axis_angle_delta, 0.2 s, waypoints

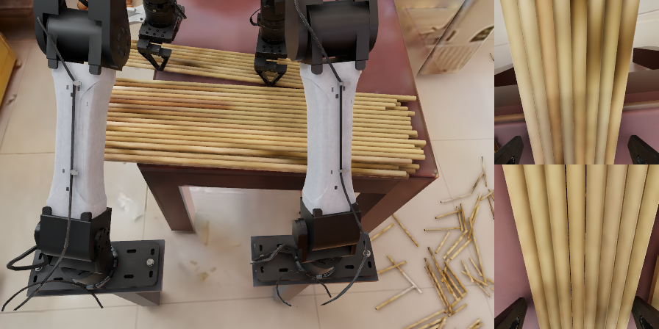R 430 -145 15, -2 -6 -100, -98 18 1, 94. L 471 97 23, 0 7 -100, 98 -18 -1, 93. Camera -124 -36 608, 46 -6 -89, -5 -100 4

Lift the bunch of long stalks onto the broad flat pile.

right position: -0.3 -0.1 -0.5; rotation: -0.46 0.88 0.09 0.4; gripper: 9.5
left position: -0.1 0.0 -1.1; rotation: 0.01 1.00 0.00 0.6; gripper: 9.5
